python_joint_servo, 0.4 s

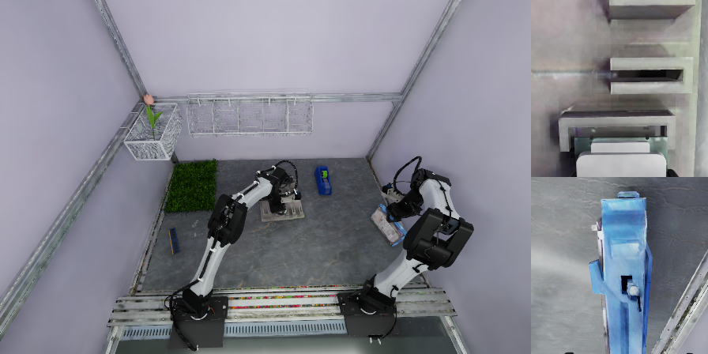R joints -32 105 89 -75 0 -49, 286 -482 119, -1 1 -100, 30 -95 -1, 61. L joints -34 136 113 -56 15 49, 392 -16 30, 0 -32 -95, -100 -8 2, 43. Camera -110 73 889, 63 -2 -77, -3 -100 0
right.servo_j([-0.553, 1.829, 1.550, -1.306, -0.001, -0.855])
right.gripper.move(0.061)
left.servo_j([-0.597, 2.374, 1.980, -0.983, 0.267, 0.859])
left.gripper.move(0.043)

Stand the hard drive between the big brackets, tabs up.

right.servo_j([-0.544, 1.844, 1.460, -1.198, 0.019, -0.846])
right.gripper.move(0.060)
left.servo_j([-0.598, 2.346, 1.945, -0.942, 0.267, 0.858])
left.gripper.move(0.000)
